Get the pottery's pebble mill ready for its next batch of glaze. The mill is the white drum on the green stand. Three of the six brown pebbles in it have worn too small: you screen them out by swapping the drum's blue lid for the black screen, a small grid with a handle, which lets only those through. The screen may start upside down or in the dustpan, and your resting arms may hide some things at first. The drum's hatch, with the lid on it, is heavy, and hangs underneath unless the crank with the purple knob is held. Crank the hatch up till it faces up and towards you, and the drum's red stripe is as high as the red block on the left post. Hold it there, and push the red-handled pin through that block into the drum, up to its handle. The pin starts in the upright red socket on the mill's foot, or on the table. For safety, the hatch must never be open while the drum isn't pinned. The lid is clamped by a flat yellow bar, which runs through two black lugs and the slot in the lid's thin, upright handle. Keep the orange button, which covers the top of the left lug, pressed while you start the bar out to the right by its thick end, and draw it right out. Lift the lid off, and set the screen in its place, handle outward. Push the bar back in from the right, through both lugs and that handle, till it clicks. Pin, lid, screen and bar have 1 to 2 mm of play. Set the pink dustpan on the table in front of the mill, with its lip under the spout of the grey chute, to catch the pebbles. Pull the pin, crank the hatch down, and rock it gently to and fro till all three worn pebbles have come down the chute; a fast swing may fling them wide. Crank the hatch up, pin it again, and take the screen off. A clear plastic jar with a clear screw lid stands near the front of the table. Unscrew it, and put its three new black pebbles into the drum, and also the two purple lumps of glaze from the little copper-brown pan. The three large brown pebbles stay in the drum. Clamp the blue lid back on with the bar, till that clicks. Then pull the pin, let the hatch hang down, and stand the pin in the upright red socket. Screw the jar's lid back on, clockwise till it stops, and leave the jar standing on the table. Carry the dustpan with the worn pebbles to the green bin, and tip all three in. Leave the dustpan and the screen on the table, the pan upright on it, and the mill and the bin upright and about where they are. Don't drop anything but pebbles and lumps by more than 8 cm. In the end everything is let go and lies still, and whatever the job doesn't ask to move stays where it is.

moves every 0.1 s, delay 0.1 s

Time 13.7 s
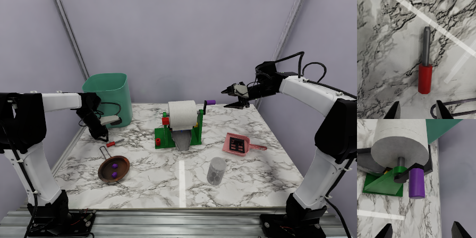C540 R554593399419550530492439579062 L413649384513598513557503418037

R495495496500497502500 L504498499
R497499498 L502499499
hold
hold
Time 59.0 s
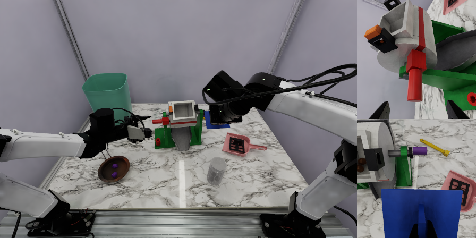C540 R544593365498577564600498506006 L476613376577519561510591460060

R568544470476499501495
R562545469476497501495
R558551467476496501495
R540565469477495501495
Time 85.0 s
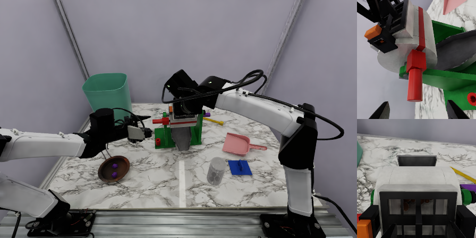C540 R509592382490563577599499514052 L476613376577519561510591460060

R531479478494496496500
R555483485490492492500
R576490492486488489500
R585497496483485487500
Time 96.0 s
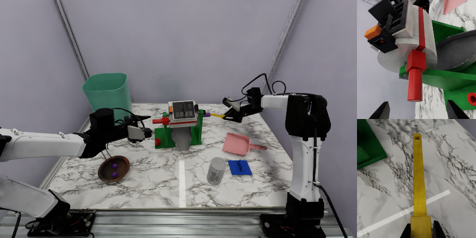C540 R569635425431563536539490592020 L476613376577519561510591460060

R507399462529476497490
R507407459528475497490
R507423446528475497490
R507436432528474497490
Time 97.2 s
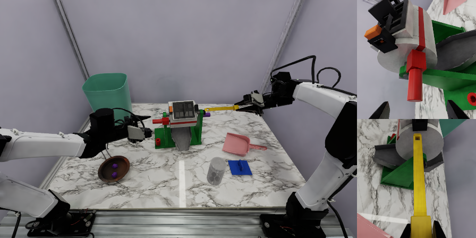C540 R567598391416547527493441580020 L476613376577519561509591460060

R499487495503501500490
R501489494
R501489494
R501490493
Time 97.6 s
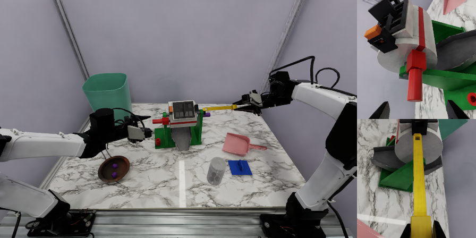C540 R565598391416546528493440579020 L476613376577519561509591460060

R501491494
R501495496
R501501498
R501504499
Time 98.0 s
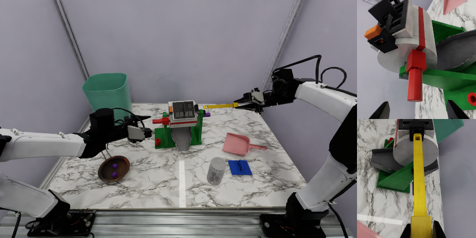C540 R566594390416545529493437577020 L476613376577519561509591460060

R501505500
R501504500
R501504501
R501503501
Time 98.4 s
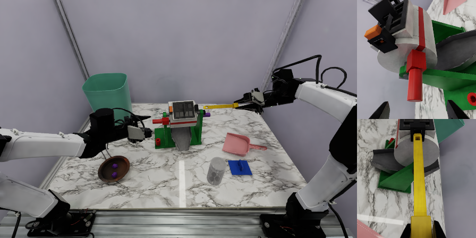C540 R566594389416545529493438578020 L476613376577519561509591460060

R501503501
R501503502
R501503502
R501502502
R500502501
R500502501
R500502501
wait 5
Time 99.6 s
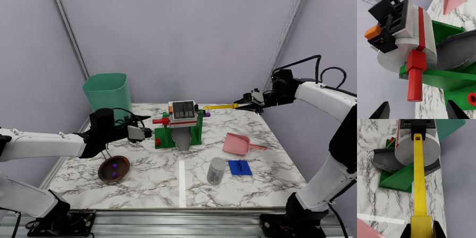C540 R566595389416546529493439579020 L476613376577519561509591460060

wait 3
R497500502
R494501503
R491502504
R488502504
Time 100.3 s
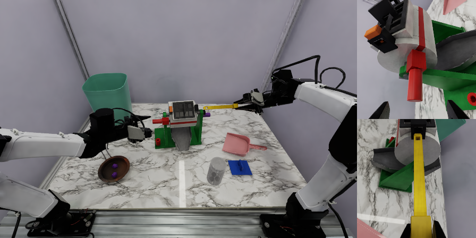C540 R565596390416546529493439579020 L476613376577519561509591460060

R491501504
R494499503
R497499503
R498498502
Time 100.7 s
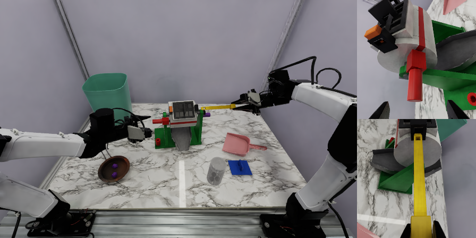C540 R563596390416546529493439579020 L476613376577519561509591460060

R498499501
R498499501
R498499500
R498499500
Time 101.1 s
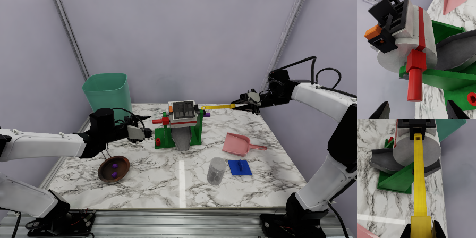C540 R563596391416546529493439579020 L476613376577519561509591460060

hold
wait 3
R497500499
R494500499
R492500498
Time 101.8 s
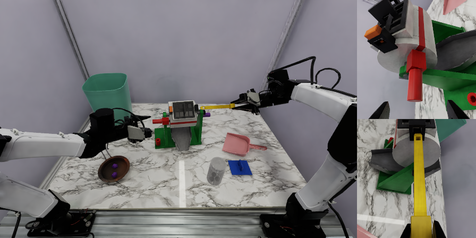C540 R562596391416546529493439579020 L476613376577519561509591460060

R491499498
R492497499
R492495499
R492494498
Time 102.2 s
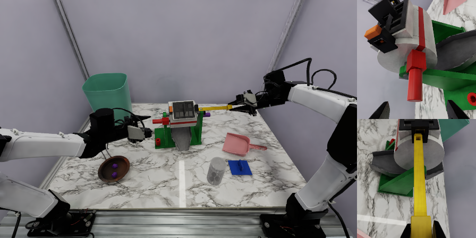C540 R560598390416547528493440580020 L476613376577519561509591460060

R489494498
R490493498503500500490
R491492498504500499490
R495493498504500499490
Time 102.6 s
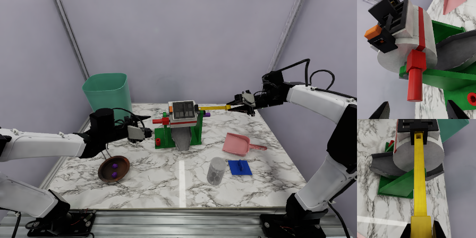C540 R558598390416546528493440580020 L476613376577519561509591460060

R500494498
R502494498
R502494498
R502494498
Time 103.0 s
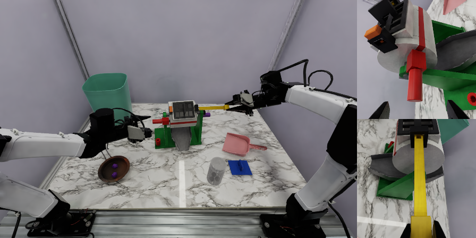C540 R557598390416546528493440580020 L476613376577519561509591460060

R502494498
R501495498
R500497499
R499498499
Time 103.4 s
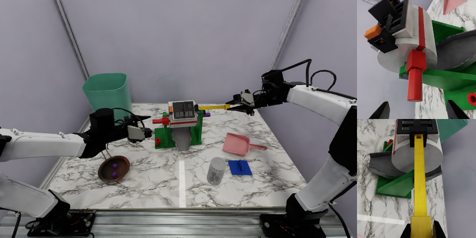C540 R557597390417547530493438578020 L476613376577519561509591460060

R499498499
R499498499
R499498499
R499498499
R499498499
R499498499
hold
R499498499
hold
R499498499
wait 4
R493498499
R486498498500499499490
R480497498
R476497499500498498490
R477497500
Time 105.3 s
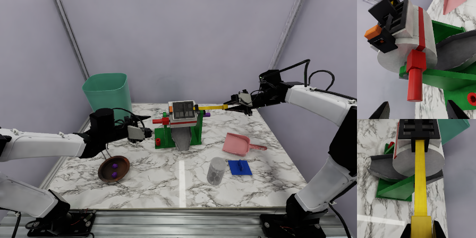C540 R554597389416547528492438578020 L476613376577519561509591460060

R478498500
R477499500
R477500500
R475499500
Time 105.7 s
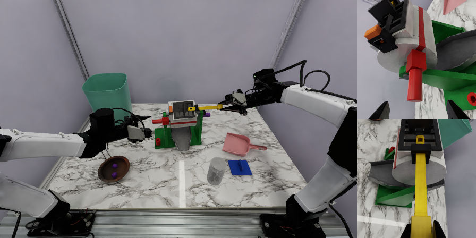C540 R548596388416548527490439579020 L476613376577519561509591460060

R474499500
R473498500
R473497499
R478497499
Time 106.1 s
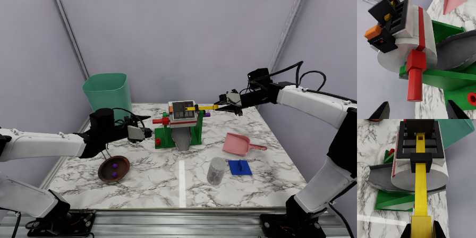C540 R543596388417549528491440579020 L476613376577519561509591460060

R483497500
R487497500502498501490
R488497500502498502490
R489497500502498502490
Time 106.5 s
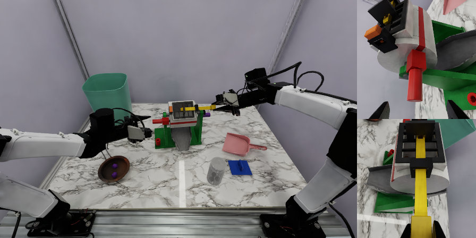C540 R541596387418550528491440579020 L476613376577519561509591460060

R489497500502498502490
R489497500502498502490
R490497501502498502490
R491497501502498502490
R491497501502498502490
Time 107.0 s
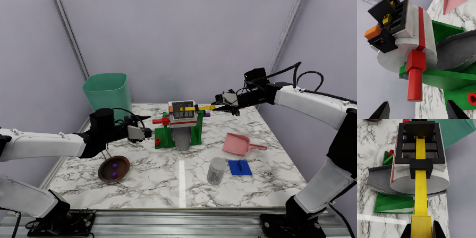C540 R540596387418550528491440579020 L476613376577519561509591460060

R491497501502498502490
R492497500502498502490
R498504504501501499490
R504511507499503497490
R497510506499503497490
R491509504499503497490
R484508503499503498490
R481507502
R479506501
R478505501499500500490
